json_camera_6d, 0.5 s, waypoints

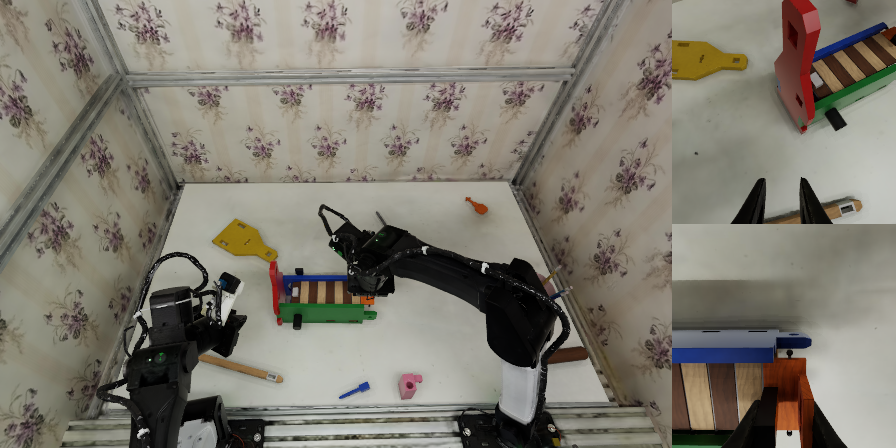R 76 156 883, 0 43 90, 100 0 0, 33. L -210 198 775, 33 -6 94, 89 35 -28, 25. Camera 875, 0 -64 -77
{"right": {"position": [0.076, 0.156, 0.883], "rotation": [-0.001, -0.904, 0.427, 1.000, 0.000, 0.001], "gripper": 0.033}, "left": {"position": [-0.210, 0.198, 0.775], "rotation": [0.312, -0.935, -0.170, 0.893, 0.350, -0.284], "gripper": 0.025}}

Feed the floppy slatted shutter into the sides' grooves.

{"right": {"position": [0.061, 0.158, 0.882], "rotation": [0.003, -0.901, 0.433, 1.000, -0.002, -0.012], "gripper": 0.020}, "left": {"position": [-0.210, 0.198, 0.775], "rotation": [0.312, -0.935, -0.170, 0.893, 0.350, -0.284], "gripper": 0.025}}
